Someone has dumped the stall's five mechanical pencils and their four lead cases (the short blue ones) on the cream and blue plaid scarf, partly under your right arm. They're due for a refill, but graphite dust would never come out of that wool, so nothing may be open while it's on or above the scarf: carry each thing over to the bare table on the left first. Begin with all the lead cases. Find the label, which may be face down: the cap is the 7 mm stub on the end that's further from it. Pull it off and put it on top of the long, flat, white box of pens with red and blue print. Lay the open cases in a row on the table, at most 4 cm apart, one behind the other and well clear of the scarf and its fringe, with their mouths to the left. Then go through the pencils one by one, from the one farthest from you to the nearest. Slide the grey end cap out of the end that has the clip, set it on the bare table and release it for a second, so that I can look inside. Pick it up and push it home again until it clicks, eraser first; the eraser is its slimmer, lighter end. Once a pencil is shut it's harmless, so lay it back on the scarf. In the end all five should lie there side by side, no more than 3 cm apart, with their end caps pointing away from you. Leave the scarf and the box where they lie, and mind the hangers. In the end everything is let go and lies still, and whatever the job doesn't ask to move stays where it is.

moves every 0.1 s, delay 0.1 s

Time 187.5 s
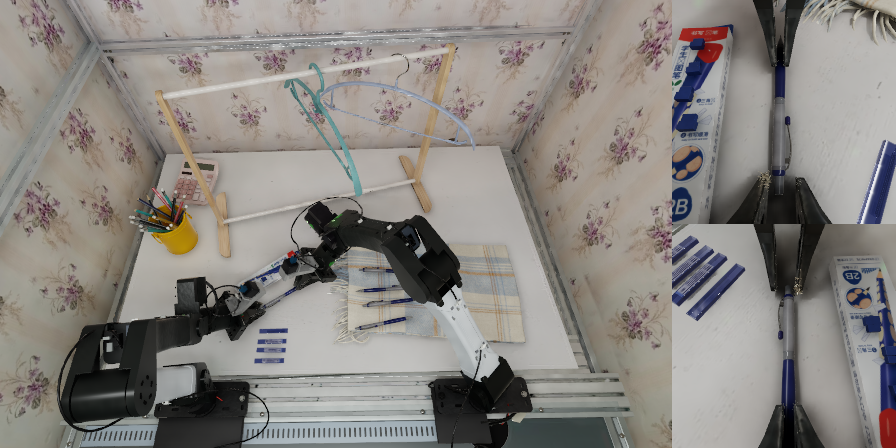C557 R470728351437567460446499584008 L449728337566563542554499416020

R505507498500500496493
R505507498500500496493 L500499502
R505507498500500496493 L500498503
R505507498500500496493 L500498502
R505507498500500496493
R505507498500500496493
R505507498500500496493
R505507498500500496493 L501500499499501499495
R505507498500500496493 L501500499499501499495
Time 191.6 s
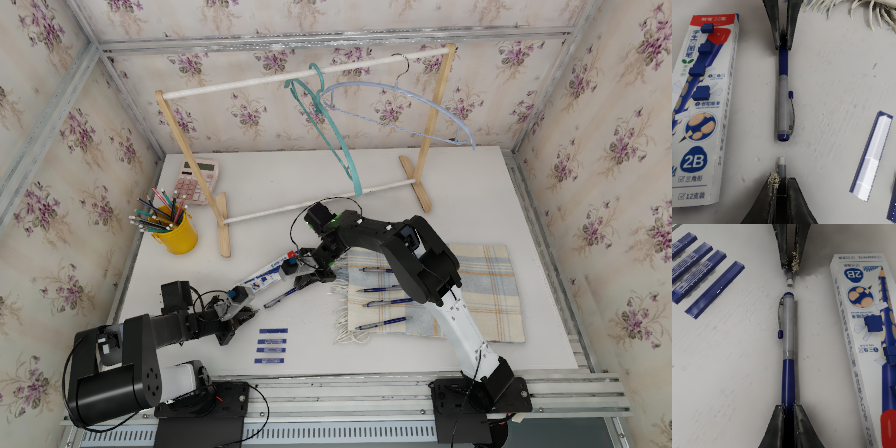C557 R470728351438567460445499584008 L443728335567562541554499416019

R505506498501501494493
R505506498501501494493
R505506498501501494493
R505506498501501494493
R506506498501501494493
R505506498501501494493
R505506498501501494493
R506506498501501494493
R506506498501501494493
R506506498501501494493
R505506498501501494493
R505506498501501494493
R506506498501501494493
R506506498501501494493
R506506498501501494493
R505506498501501495493
R505506498501501494493
R506506498501501494493 L501500499500500500495
R505506498501501495493 L501500499500500500495
R505506498501501495493 L501501499500500500493
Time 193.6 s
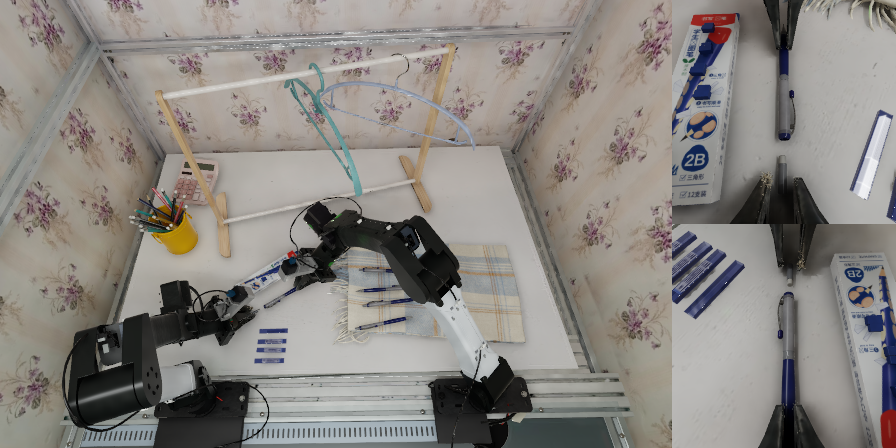C557 R470728351438568460445499584008 L443728335566562542554499416015

R506506498501501495493 L501500499500500500494
R506506498501501495493 L501500499500501500495
R506506498501501495493 L500500499499500500495
R505506498501501495493 L500500499499500500495
R505506498501501495493 L500500499499500500495
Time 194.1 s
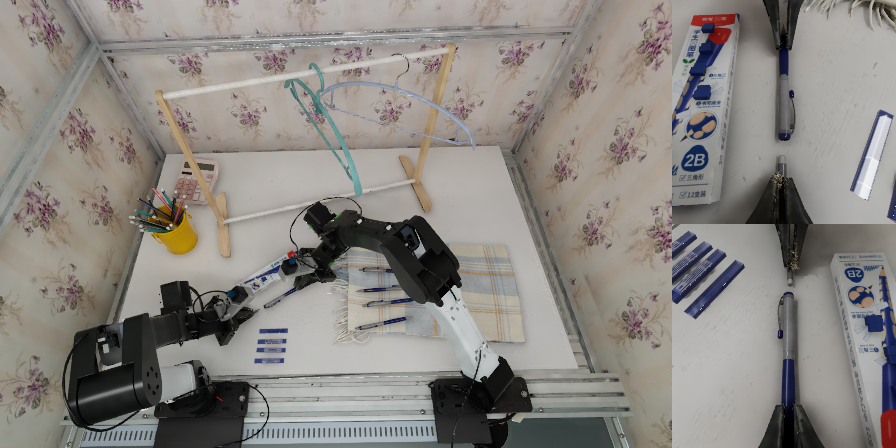C557 R470728351438568460445499584008 L443728335566562542554499416005

R505506498501501495493 L500500500499500500495
R506506498500501495493
R505506498500501495493 L499497500496500506506
R505506498501501495493 L499494500492500512500
R506506498501501495493 L498493502489500519500
R506506498500501495493 L495496503486498523500
R506506498500501495493 L493501500482495525500
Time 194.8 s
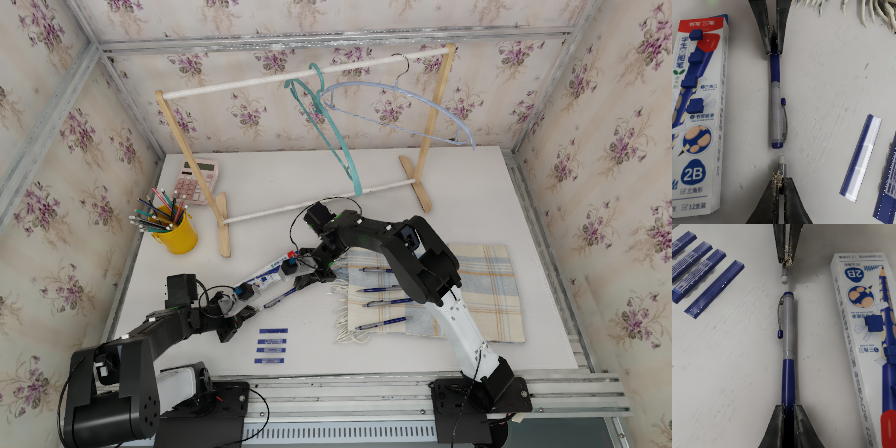C557 R470728351438568460445499584008 L445725335560572535549502413005

R505506498501501495493 L491504498481493527500
R505506498501501495493 L490504500486493521500
R506506498500501495493 L490504502491492514500
R506506498500501495493 L490505503495493509500
R505506498501501495493 L494503505498495506500
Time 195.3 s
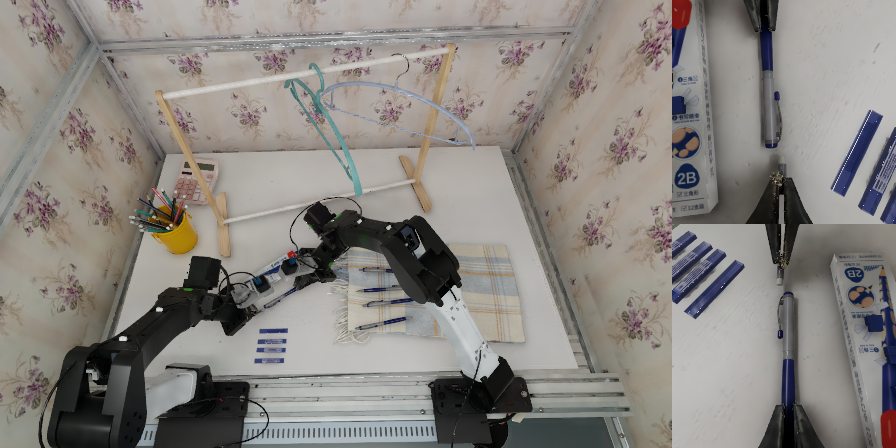C557 R470728351438568460445499584008 L445726333543587523551497414005

R505506498501501495493 L498500509500497504500
R506506498500501495493 L500499511501497503500
R506506498500501495493 L499498511502497503500
R505506498501501495493 L498497512503498502500
R505506498501501495493 L497497512503498502500
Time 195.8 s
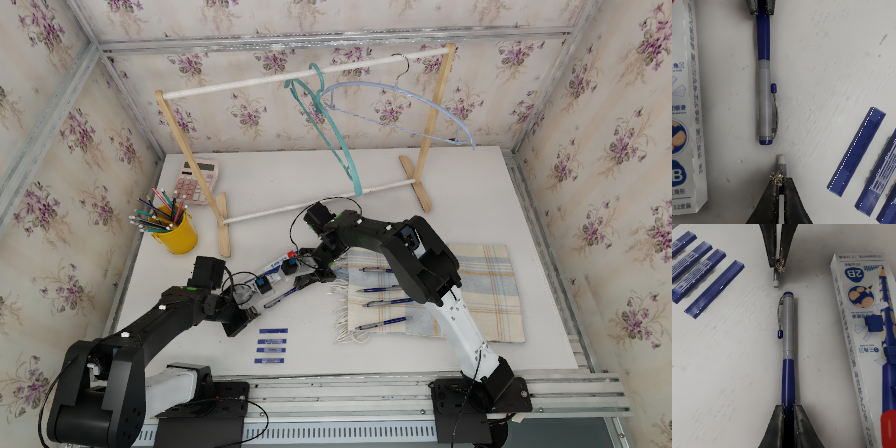C557 R470728351438568460445499584008 L445727333541589521552496415005

R506506498500501495493 L497497512503498502500
R505506498500501495493 L498496511503498502500
R505506498501501495493 L498497510503499502500
R505506498501501495493 L498498507502499502500
R506506498500501495493 L499499504
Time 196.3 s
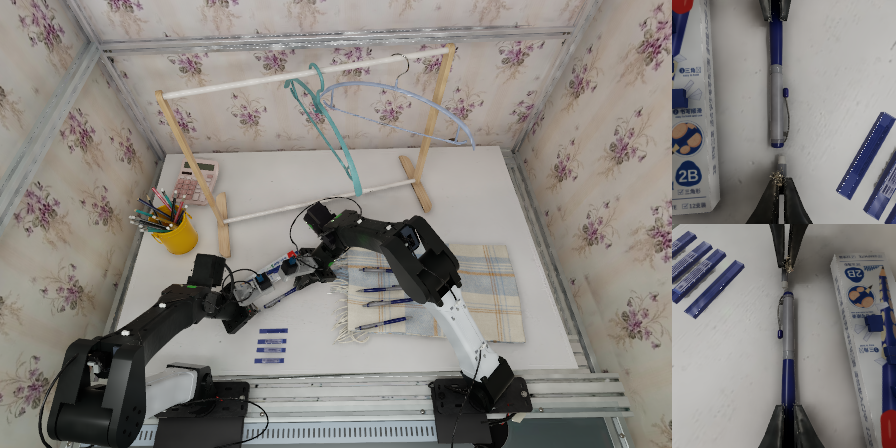C557 R470728351438568460445499584008 L445726335540589524554499416005

R506506498500501495493
R505506498501501495493
R505506498501501495493
R506506498500501495493
R506506498500501495493 L501499500
R505506498500501495493 L500499501
R506506498500501495493
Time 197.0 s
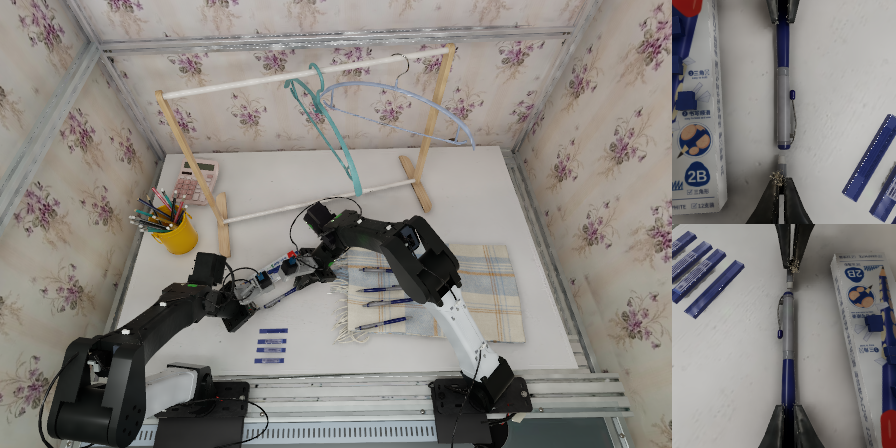C557 R470728351438568460445499584008 L445726336539589524554500416005

R506506498500501495493
R506506498500501495493
R505506498500501495493
R506506498500501495493
R506506498500501495493
R505506498500501495493
R505506498500501495493
R506506498500501495493
R506506498500501495493
R505506498500501495493
R505506498500501495493
R506506498500501495493 L502500500
R506506498500501495493 L502500501
R506506498500501495493 L502500502
R505506498500501495493 L503500502
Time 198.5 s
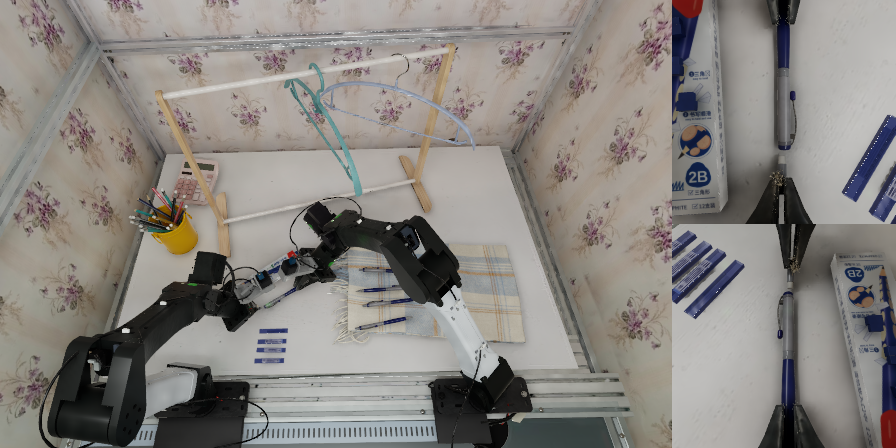C557 R470728351438568460445499584008 L445726336539589523554499416005

R506506498500501495493 L504499503
R505506498500501495493 L504498504
R505506498500501495493 L503498505
R506506498500501495493 L503499506
R506506498500501495493 L502499505
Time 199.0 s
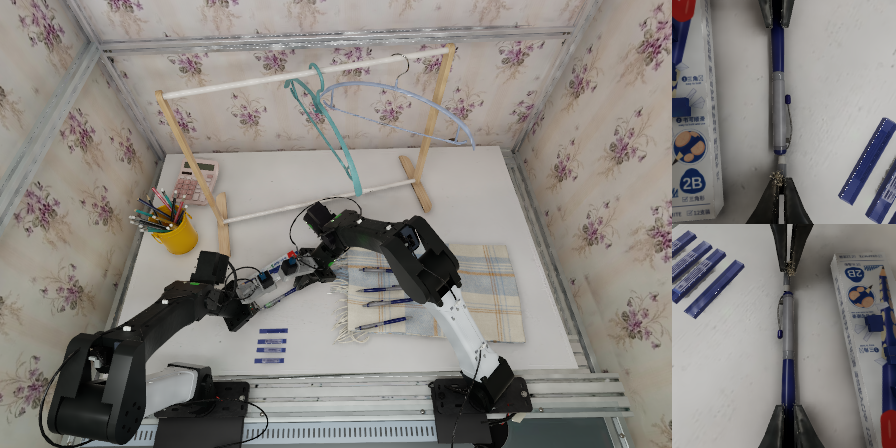C557 R470728351438568460445499584008 L446726336539589522553498415005

R506506498500501495493 L501499505
R505506498500501495493 L501498505
R505506498500501495493 L501498506
R505506498500501495493 L501498505
R506506498500501495493 L501498505
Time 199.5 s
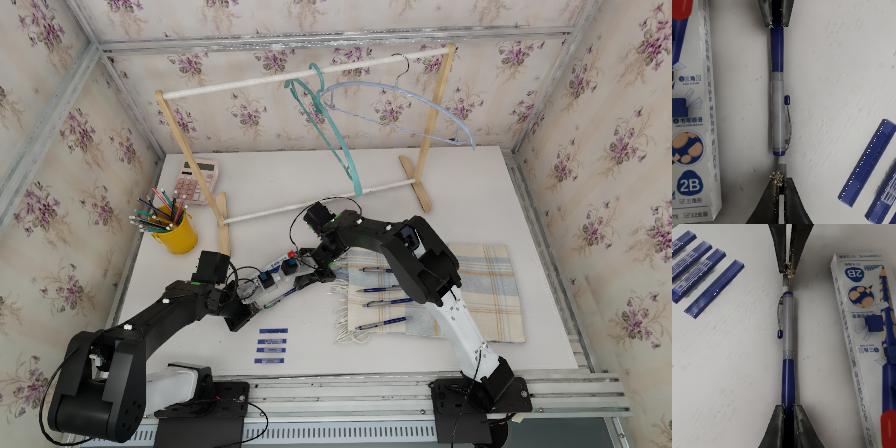C557 R470728351438568460445499584008 L446726336539590522553498415005

R506506498500501495493 L501498504
R506506498500501495493 L500499503
R506506498500501495493 L500499503
R505506498500501495493 L500499502
R506506498500501495493 L500499502
R506506498500501495493 L500499502
R505506498500501495493 L500499502
R505506498500501495493 L500499502
R506506498500501495493 L500499502
R506506498500501495493 L500499502
R506506498500501495493 L500499502
R505506498500501495493 L500499502
R505506498500501495493
R506506498500501495493
R506506498500501495493
R505506498500501495493
R505506498500501495493
R506506498500501495493
R505506498500501495493
R505506498500501495493 L501502499502500497500
R505506498500501495493 L500506496503500494500
R505506498500501495493 L501509494504500492500
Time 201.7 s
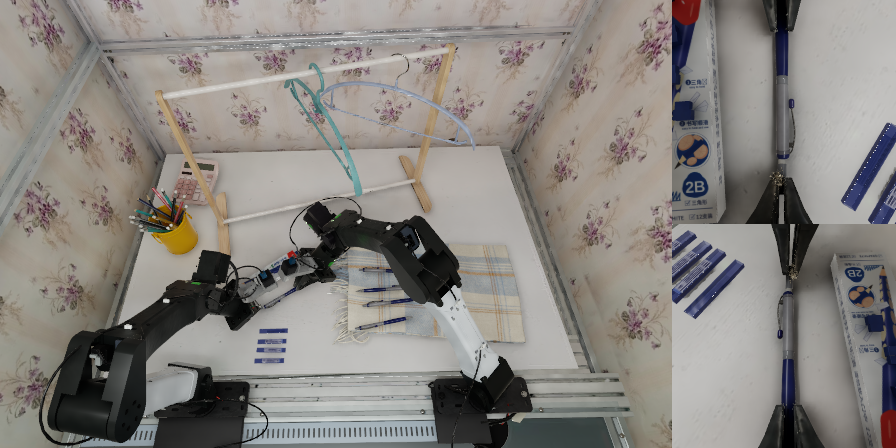C557 R470728351438568460445499584008 L446726337540589524554498416005

R506506498500501495493 L501510492505501491500
R506506498500501495493 L500510491503501495500
R506506498500501495493 L500510491503501495500
R505506498500501495493 L500510491503501494500
R506506498500501495493 L500510491504501493500
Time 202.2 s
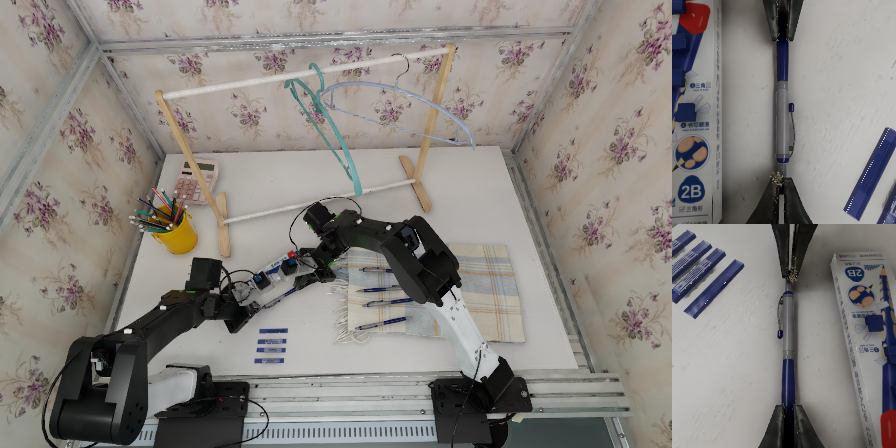C557 R470728351438568460445499584008 L447727337548582529554498416005

R506506498500501495493 L500510491504501492500
R505506498500501495493 L500509492503501494500
R506506498500501495493 L501508493502501496500
R506506498500501495493 L501507494501501498500
R505506498500501495493 L501507496502501498500
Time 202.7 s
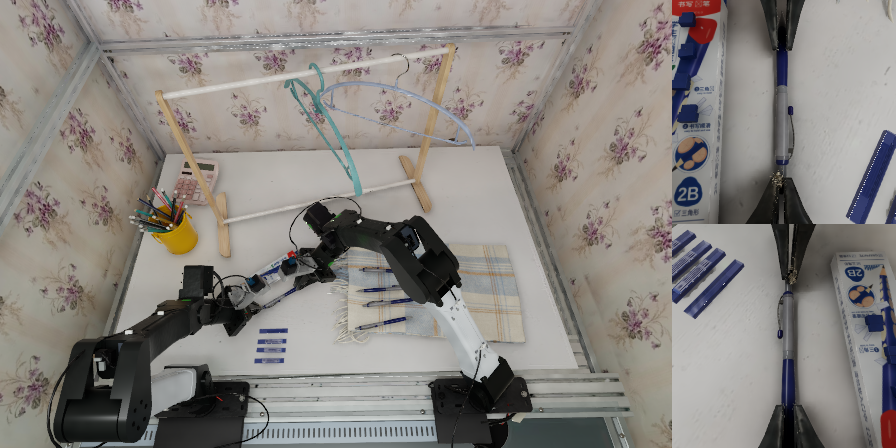C557 R470728351439568460445499584008 L447727337555577533554498416005

R506506498500501495493 L501505497502501497500
R505506498500501495493 L501504499503501497500
R505506498500501495493 L501504499502501498500
R505506498500501495493 L501504498
R505506498500501495493 L500504498
